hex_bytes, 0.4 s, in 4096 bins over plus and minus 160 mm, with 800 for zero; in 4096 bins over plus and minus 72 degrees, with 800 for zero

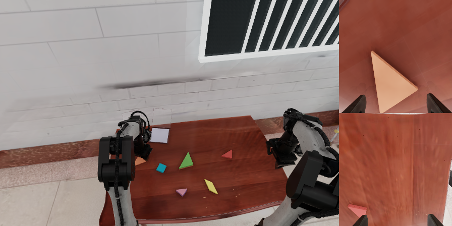R 438 690 385, -1 100 -1, 5 -1 -100, 66. L -168 794 471, 0 100 0, 93 0 -38, 70. Camera 824, -2 71 70, 100 2 0

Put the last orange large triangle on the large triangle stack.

8008008008008008004A77FB800861800800800414
